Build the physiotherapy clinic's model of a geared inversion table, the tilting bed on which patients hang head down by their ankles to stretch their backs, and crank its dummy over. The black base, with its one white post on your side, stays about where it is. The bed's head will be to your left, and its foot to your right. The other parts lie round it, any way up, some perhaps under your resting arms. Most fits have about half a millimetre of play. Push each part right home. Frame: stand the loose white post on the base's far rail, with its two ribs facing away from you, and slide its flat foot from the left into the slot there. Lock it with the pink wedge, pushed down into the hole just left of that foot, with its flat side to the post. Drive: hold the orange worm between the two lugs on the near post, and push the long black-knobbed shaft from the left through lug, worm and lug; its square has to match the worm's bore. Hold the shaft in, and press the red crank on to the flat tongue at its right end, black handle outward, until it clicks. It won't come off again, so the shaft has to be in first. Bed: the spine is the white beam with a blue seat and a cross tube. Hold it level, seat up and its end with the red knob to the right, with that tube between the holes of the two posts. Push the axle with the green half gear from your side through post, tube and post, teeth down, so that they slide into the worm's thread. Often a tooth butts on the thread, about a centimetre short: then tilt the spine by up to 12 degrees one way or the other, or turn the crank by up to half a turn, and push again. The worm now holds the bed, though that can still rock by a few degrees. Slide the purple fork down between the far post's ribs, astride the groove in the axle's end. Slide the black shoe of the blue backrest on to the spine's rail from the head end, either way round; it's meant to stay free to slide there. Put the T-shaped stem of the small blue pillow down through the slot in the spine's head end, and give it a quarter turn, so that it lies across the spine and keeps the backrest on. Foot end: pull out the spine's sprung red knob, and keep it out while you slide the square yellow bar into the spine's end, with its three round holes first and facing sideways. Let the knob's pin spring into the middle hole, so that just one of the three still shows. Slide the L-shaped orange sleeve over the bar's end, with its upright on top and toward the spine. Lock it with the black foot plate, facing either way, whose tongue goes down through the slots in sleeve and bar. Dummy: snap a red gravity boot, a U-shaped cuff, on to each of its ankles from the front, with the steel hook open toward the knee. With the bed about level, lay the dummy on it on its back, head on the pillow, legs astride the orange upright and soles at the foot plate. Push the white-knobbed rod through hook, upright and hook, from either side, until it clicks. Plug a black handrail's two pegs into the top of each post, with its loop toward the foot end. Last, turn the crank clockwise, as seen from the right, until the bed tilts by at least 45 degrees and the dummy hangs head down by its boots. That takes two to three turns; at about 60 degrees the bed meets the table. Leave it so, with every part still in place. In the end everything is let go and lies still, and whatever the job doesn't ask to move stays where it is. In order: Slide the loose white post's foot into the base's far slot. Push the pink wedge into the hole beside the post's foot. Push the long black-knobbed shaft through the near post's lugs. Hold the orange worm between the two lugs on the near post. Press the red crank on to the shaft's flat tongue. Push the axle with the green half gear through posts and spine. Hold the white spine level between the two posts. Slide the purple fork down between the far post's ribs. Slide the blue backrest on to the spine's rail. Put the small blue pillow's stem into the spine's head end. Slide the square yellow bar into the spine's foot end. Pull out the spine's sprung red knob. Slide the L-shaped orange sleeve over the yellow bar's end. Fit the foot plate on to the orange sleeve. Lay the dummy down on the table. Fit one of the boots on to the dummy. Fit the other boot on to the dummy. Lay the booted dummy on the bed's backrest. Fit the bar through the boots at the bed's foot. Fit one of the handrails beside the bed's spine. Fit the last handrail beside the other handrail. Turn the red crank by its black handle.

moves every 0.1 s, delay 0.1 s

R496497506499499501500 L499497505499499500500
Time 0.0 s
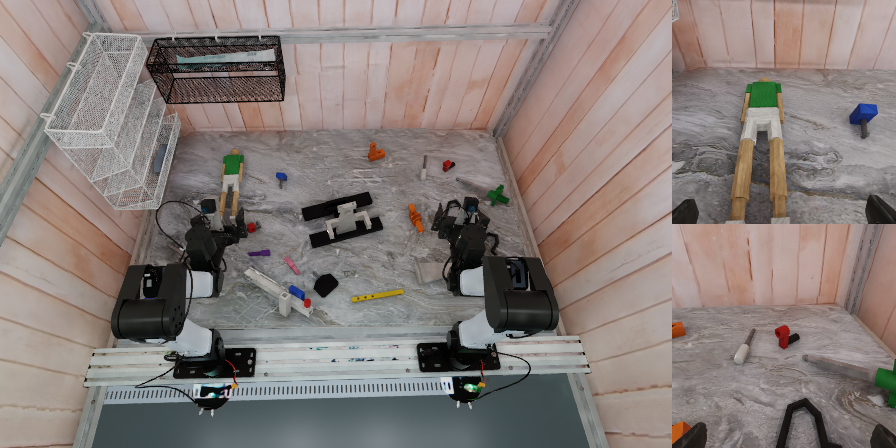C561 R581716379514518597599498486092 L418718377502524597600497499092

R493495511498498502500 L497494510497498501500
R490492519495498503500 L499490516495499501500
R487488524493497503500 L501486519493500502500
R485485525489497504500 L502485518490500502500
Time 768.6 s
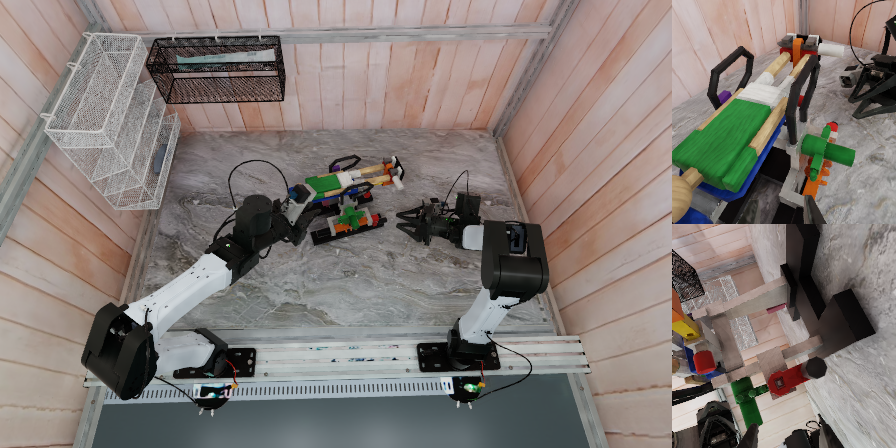C561 R538722371409524532511592463034 L484689361567535565566509426024

R499514507 L484493481508489481500
R501510501 L485492483508490482500
R501506498 L488492487506492485500
R501506498 L490494488505494487500
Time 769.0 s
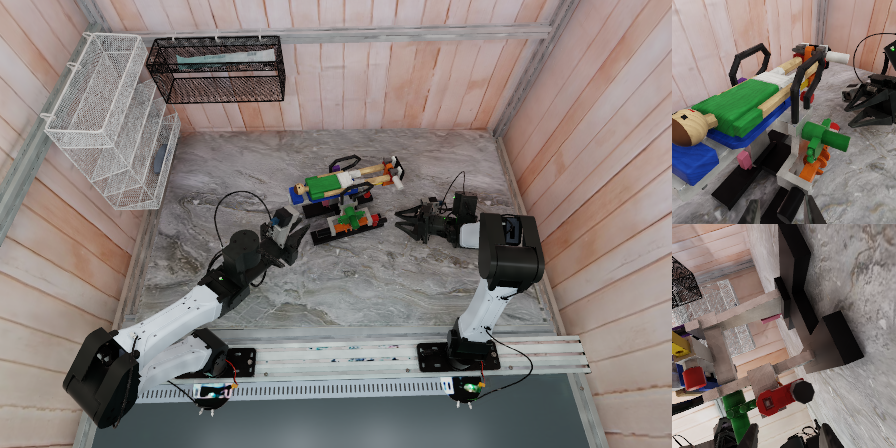C561 R538726374409524533512593465034 L477693352563520575576504435024

R500506497 L494492495504496491500
R500506497 L497493499502498494500
R500506497 L501493501501500496500
R500506497 L502495501500501497500
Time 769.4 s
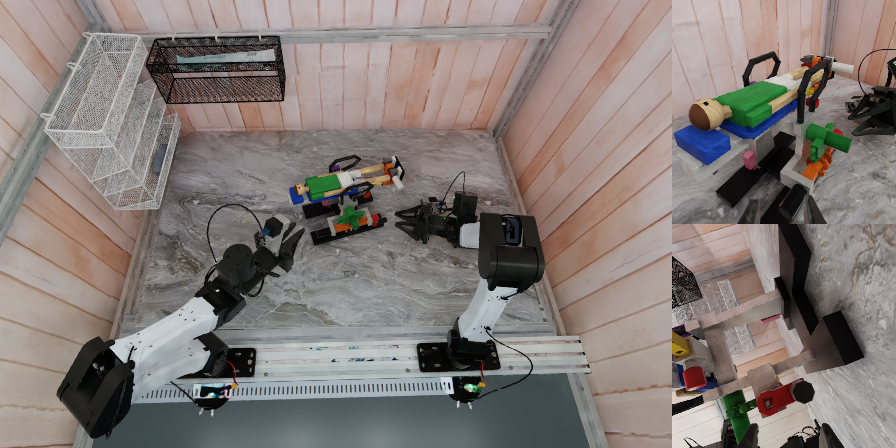C561 R538726374409524533512593465034 L474693350561513578579502438024

R500506497 L503496500
R500506497 L504497499
R500506497 L503497499
R500506497 L503497500
R500506497 L503498500
R500506497 L504498500
R500506497 L504498500
R500506497 L503498500
R500506497 L503498500
R499506497 L503499500
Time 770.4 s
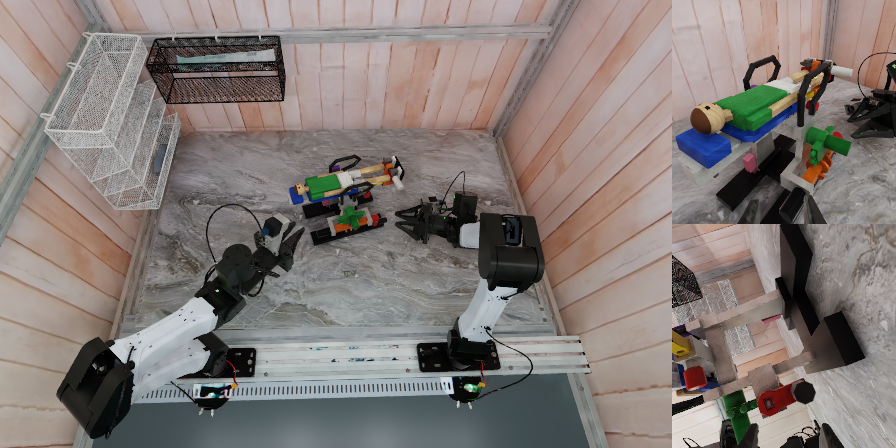C561 R538726374409524533512593465034 L474692350561512578579502439024

R500507497 L503498500
R500506497 L503498500
R500506497 L503499500
R500506497 L503499500
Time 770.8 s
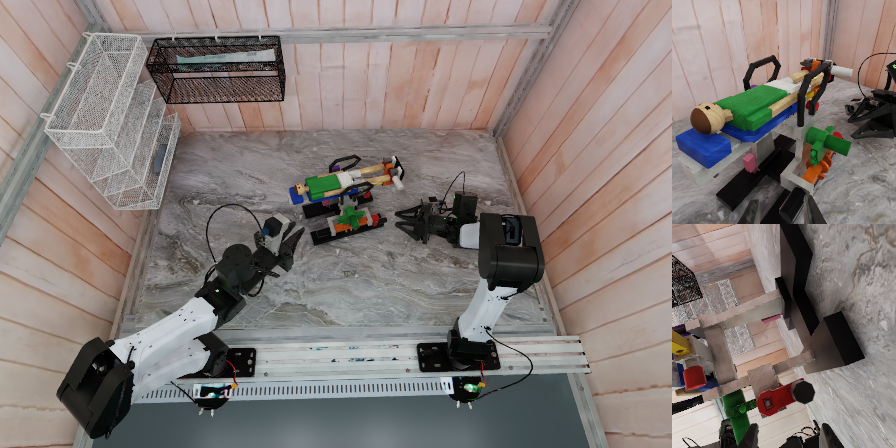C561 R538726374409524533512593465034 L474692350561512578579502439024

R495508496498500500500 L503499500
R490510495 L503499500
R488513494497501500500 L503498500
R488513495496501500500 L503499500
R489510500497502500500 L503499500
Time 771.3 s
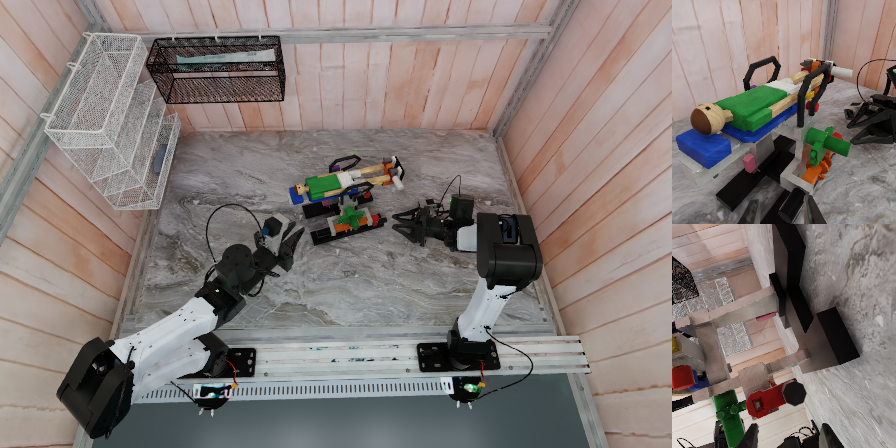C561 R536728373409524533512593465034 L474692350561511578579502439024

R488507504 L503499500
R487505507 L503499500
R486504508499501501500 L503499500
R487503510500502501500 L503499500
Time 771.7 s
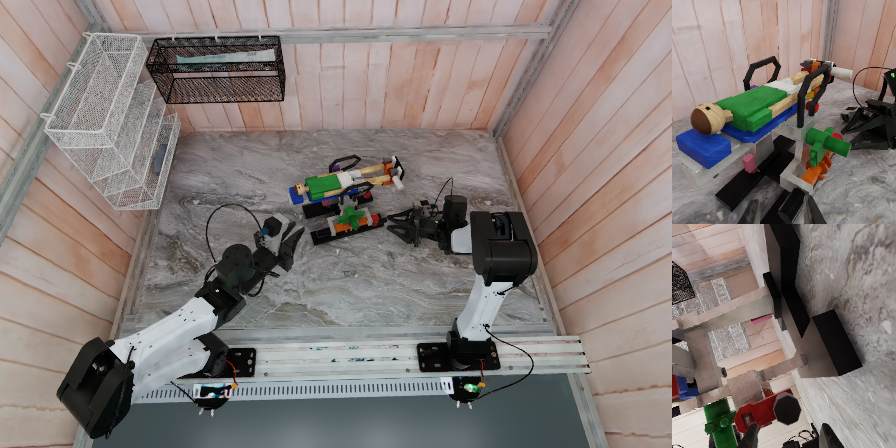C561 R532730373409525533513593465034 L474692350561511578579501439024

R487501512 L502499500
R490499510 L502499500
R494497509 L501498500
R500498507 L502498500
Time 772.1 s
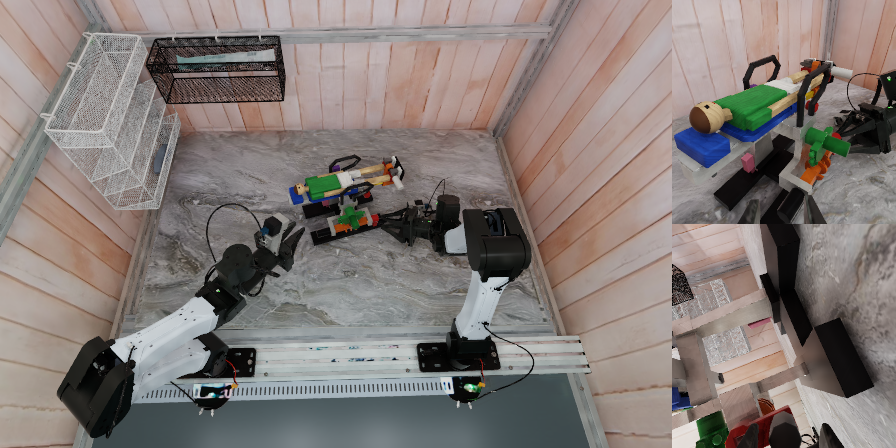C561 R529731375409524533512593465034 L474692350561512578579500439024

R504499506499502500500 L501498500
R504500504 L501498500
R503500504 L501498501
R501500503 L501498500
R501500503 L502498500
R501500503 L502498500
R501500503 L501498500
R501500503 L501498501
R501500502 L501498501
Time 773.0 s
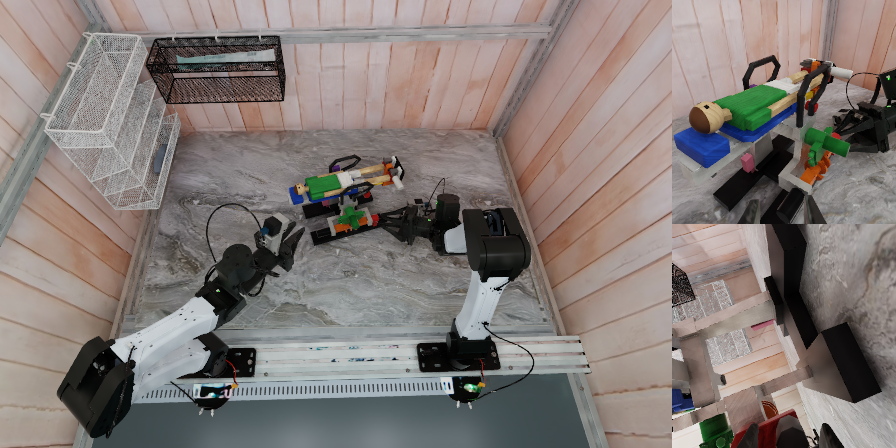C561 R529730376409524534512593465034 L474692350561512578579500438024

L501498500
L502498500
L502498500
L501498500
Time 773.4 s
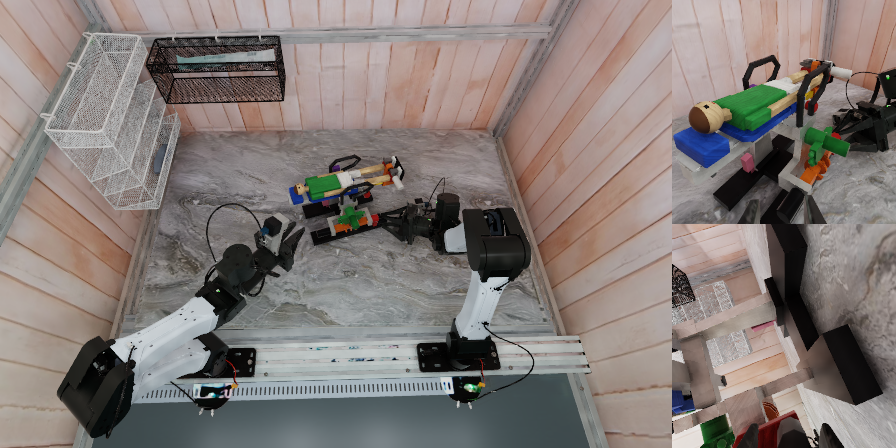C561 R529730376409524534512593465034 L474692350561512578579500438024

L501498501
R501500501499500500495 L501498501
R501500501499500500495 L501498500
R501500501500500500494 L501498500
R501500500500500500494 L501498500
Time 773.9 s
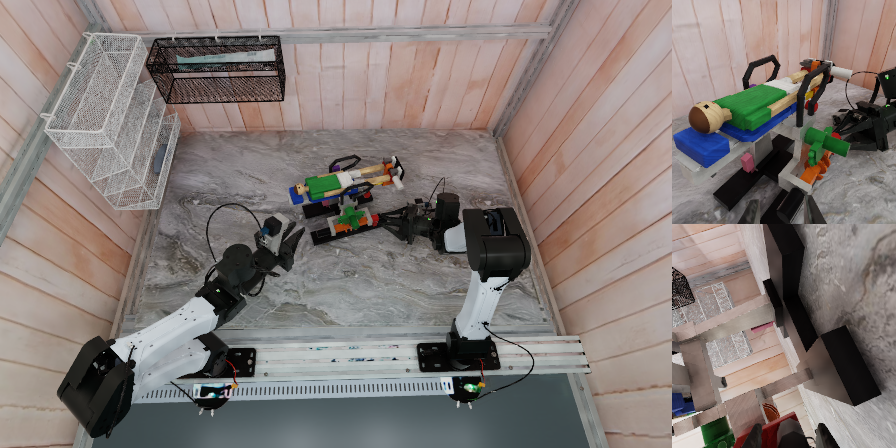C561 R529730376409525534512592463029 L474692350561512578579500438024

R500500500500500500494 L501498500
R500500500500500500494 L501498500
R500500500501500500494 L502498500
R501500500501500500494 L501498500
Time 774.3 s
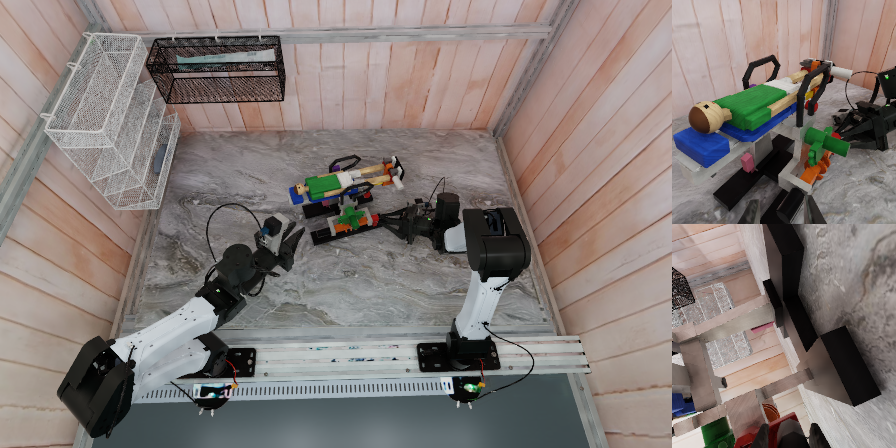C561 R529730376409525534512592463021 L474692350561512578579500438024

R500500500501500500494 L501498500
R500500500501500500494 L501498501
R500500500501500500494 L501498500
R500500500501500500495 L501498500
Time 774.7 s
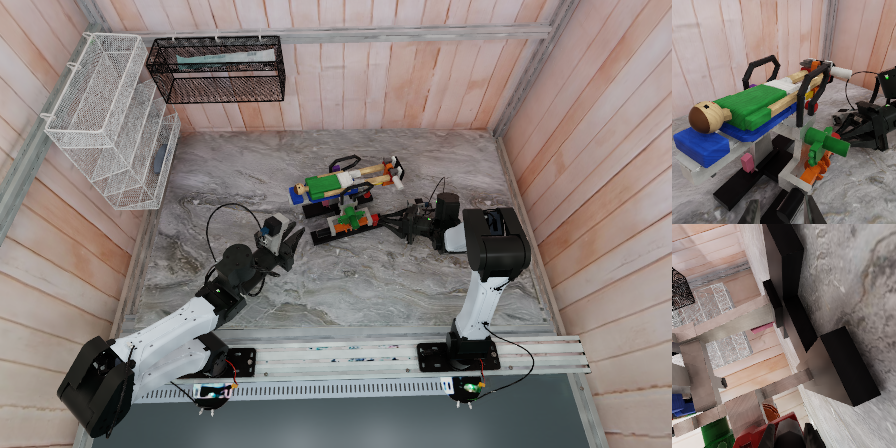C561 R529730376409525534512592463016 L474692350561512578579500438024

R500500500501500500495 L501498500
R500500499501500500507 L501498500
L502498500
L501498500
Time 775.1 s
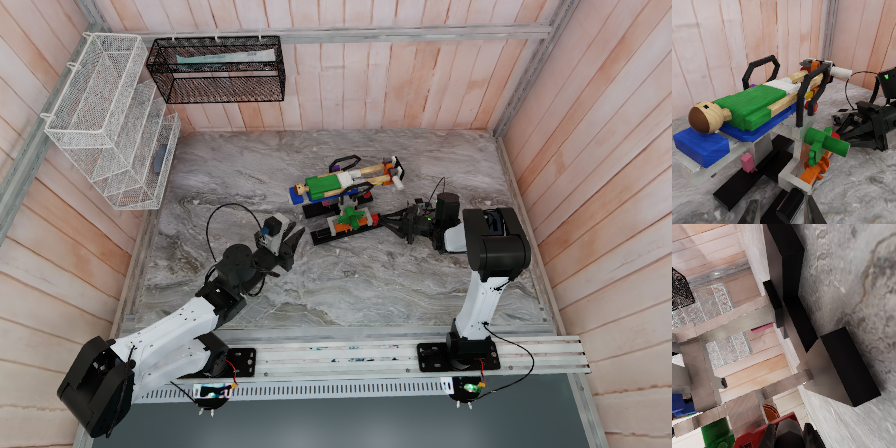C561 R529730376409525534512592463016 L474692350561512578579500438024

L501498500
L501498501
L501498500
L501498501
L501498501
L500498501
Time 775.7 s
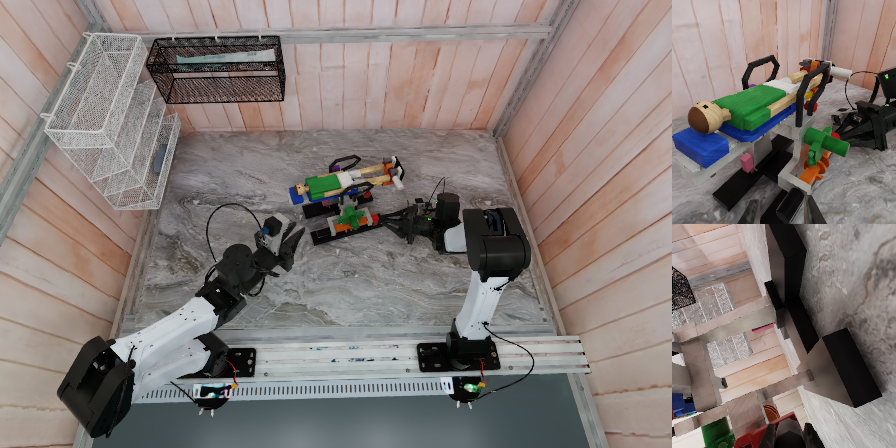C561 R529730376409525534512593464016 L474692350561512578579500438024

L500498501
L501498501
L501498500
L501498500
L500498501
R499500493500498500500 L500498501
R499499487 L501498500
R500496482501497501500 L501498500
R501493479501496502500 L501498500
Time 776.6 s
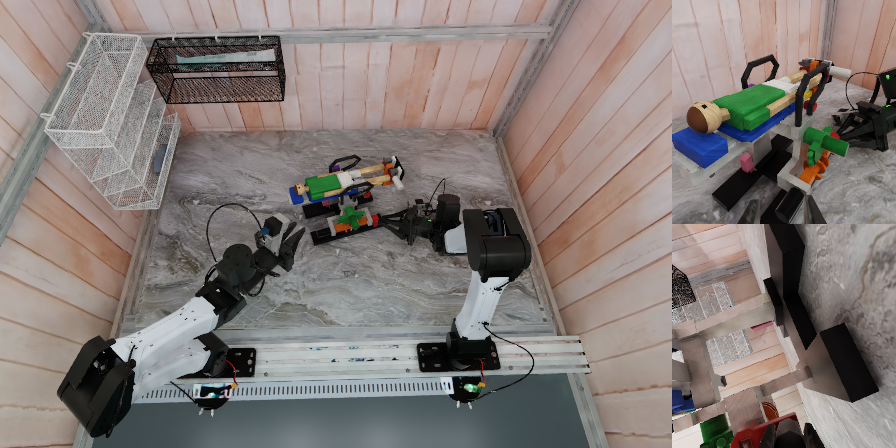C561 R529730375409524534512593465016 L474692350562512578578500438024

R501488479502496502500 L500497501
R501483480503495502500 L500498501
R501477483505495502500 L500498501
R501473486506495502500 L500498501
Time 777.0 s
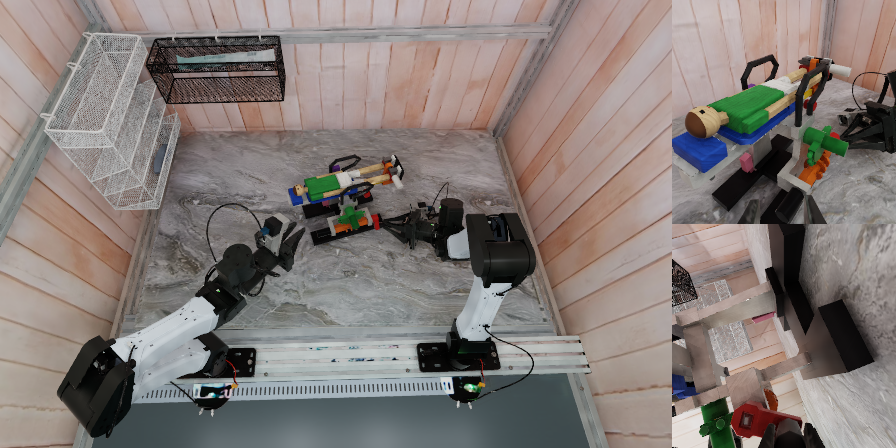C561 R530729372410524536511593466016 L474692350562512578578500438024

R502467494508497501500 L500498501
R503461502510499500500 L500498501
R503459507511499500500 L501498500
R502456511512500499500 L501498500
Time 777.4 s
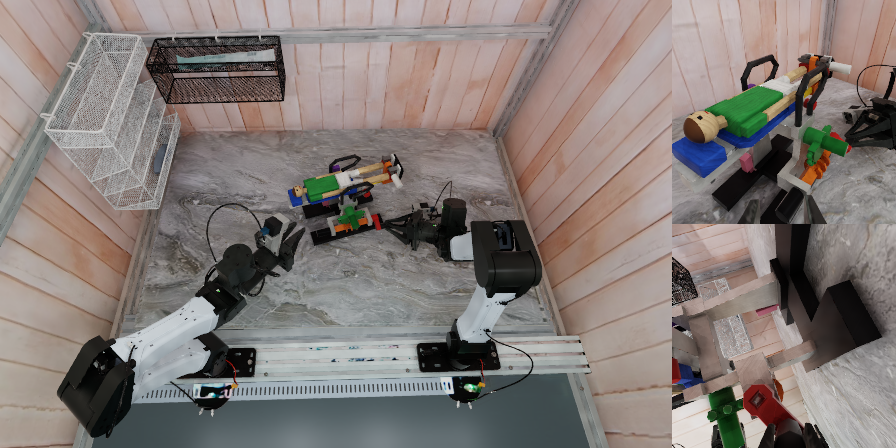C561 R531726370410525536512593465016 L474692350562512578578500438024

R498454514512500500500 L500498501
R495454518512500500500 L500497501
R494459523511500500500 L500498501
R495463529510501500500 L500498501
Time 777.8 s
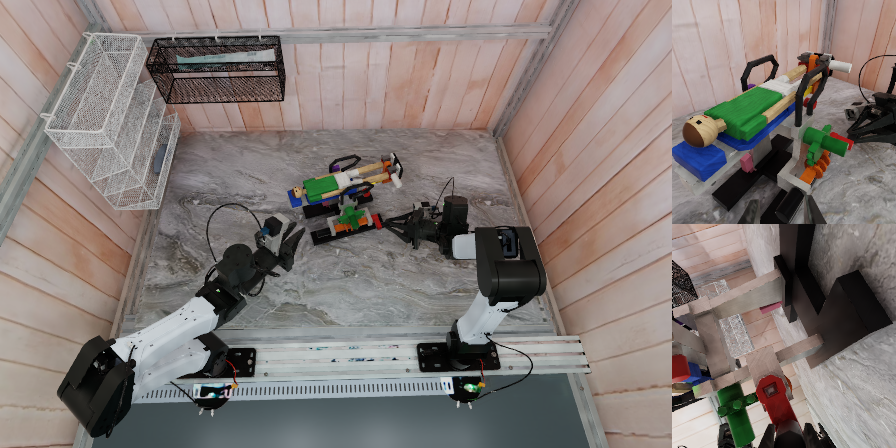C561 R531724369411527535513591461016 L474692350562512578578500438024

R495465534511503499500 L500498501
R494467538512503499500 L500497501
R493472540511503499500 L501498500
R493476541511503499500 L500498501
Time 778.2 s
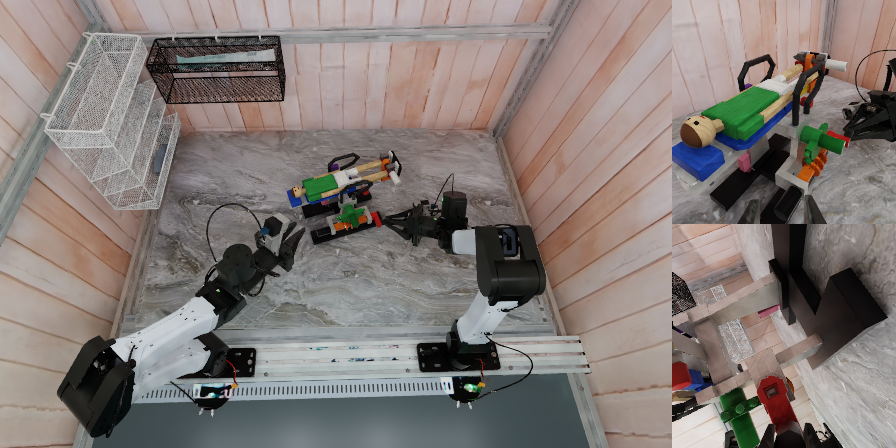C561 R531723372411530534513589457016 L474692350562512578578500438024

R490477536512501500500 L501498500
R488477530512499501500 L500498501
R488476525513498502500 L500498501
R488474522514497502500 L500498501
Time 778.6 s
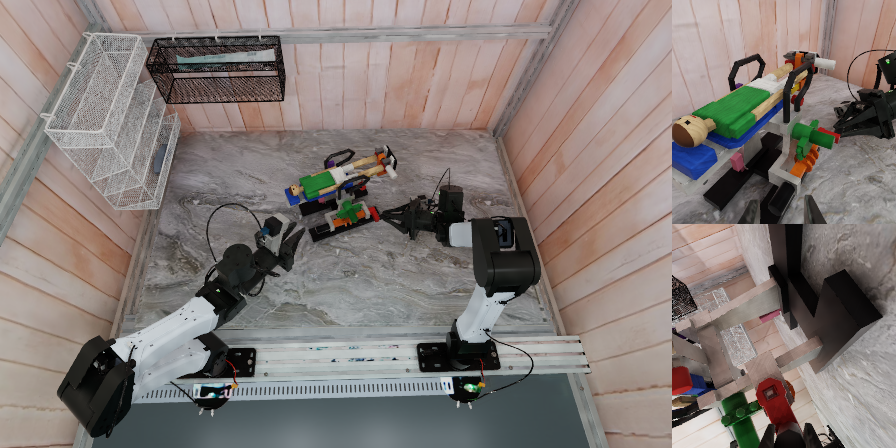C561 R529724376410529533512589456016 L474692350562512578578500438024

R491475520512498501500 L500498501
R494476518511499500500 L500498501
R494476517510500500500 L500497501
R494477517510500500500 L501498500
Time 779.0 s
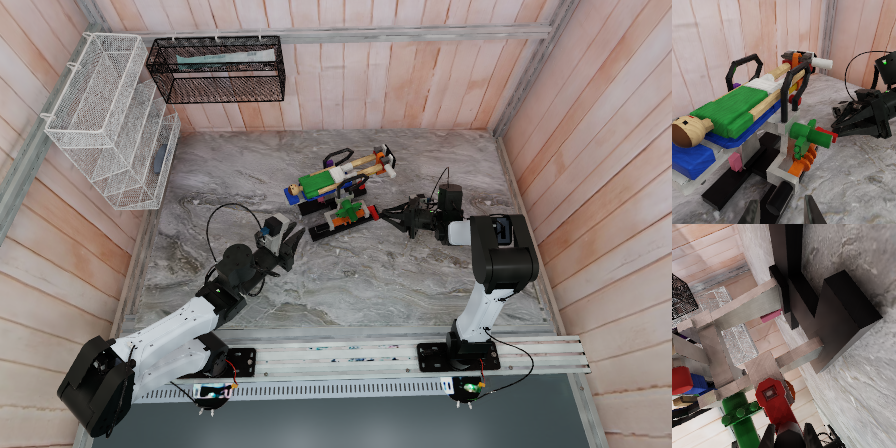C561 R529724377410528533512589456016 L474692350562512578578500438024

R494476517511500500500 L501498500
R494476517511500500500 L500498501
R494476517511500500500 L500498501
R494476517511500500500 L500498501
R494477517511500500500 L500498501
R494476517511500500500 L500498501
R494477517510500500500 L500498501
R494477516510499500500 L500498501
R494478516510499500500 L500498501
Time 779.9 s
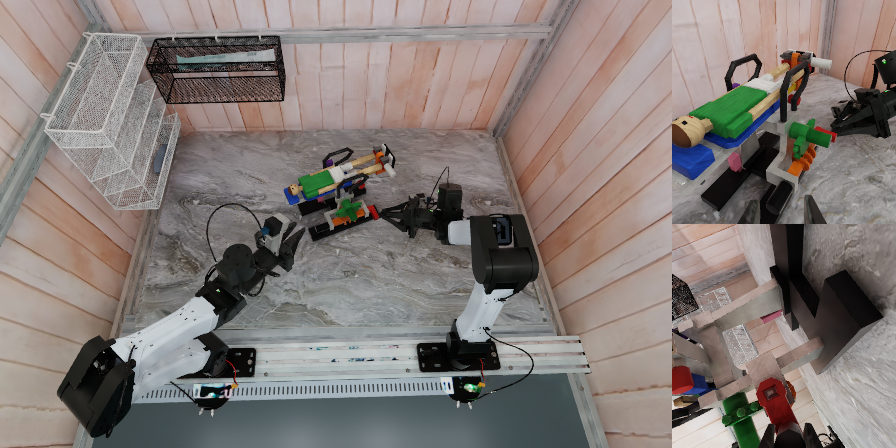C561 R529724377410528533512589456016 L474692350562512578578500438024

R495478515510499501500 L500498501
R495478515511499501500 L500498500
R495478515511499501500 L500498501
R495478515511499501500 L500498501
R495478514511499501500 L500498501
R495478514511499501500 L501498500
R495478514511499501500 L501498500
R495478514511499501500 L500498501
R495478514511499501500 L500498501
R495478514510500501500 L500498501
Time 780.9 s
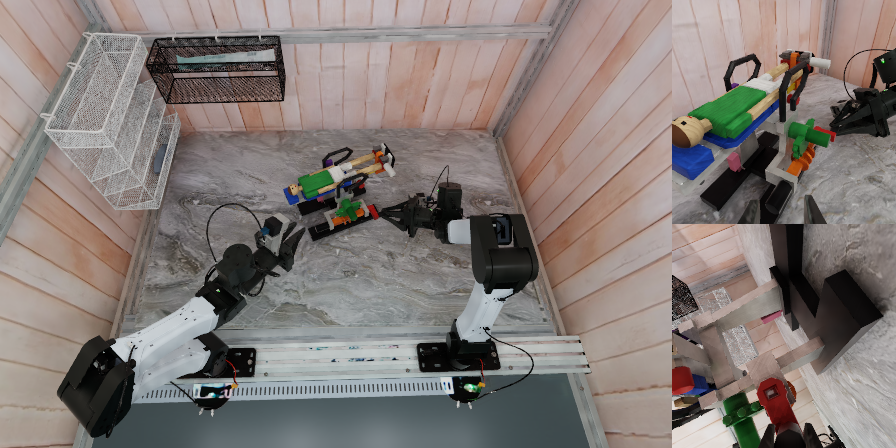C561 R529723378410529533512589456016 L474692350562512578578500438024

R495479513510500501500 L501498500
R495479513510500501500 L500498501
R495480512510500501500 L500498501
R496480512510499501500 L500498501
